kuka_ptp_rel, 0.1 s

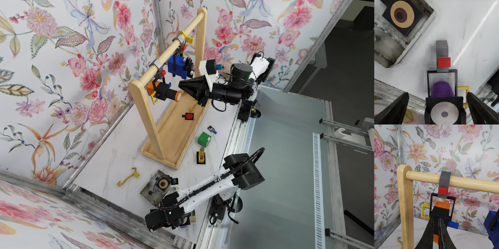R joints 75 107 112 12 61 -21, 266 129 508, 96 22 14, 21 -97 9, 8. L joints 45 82 54 -65 10 105, 171 437 90, 8 -15 -98, -87 -50 1, 90. Camera 92 508 883, 22 -52 -83, -92 -38 -1

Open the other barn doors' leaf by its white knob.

R: PTP_REL {A1 0.85, A2 -2.22, A3 -2.88, A4 -0.25, A5 1.67, A6 0.82}
R: GRIP(23.2)
L: GRIP(90.2)
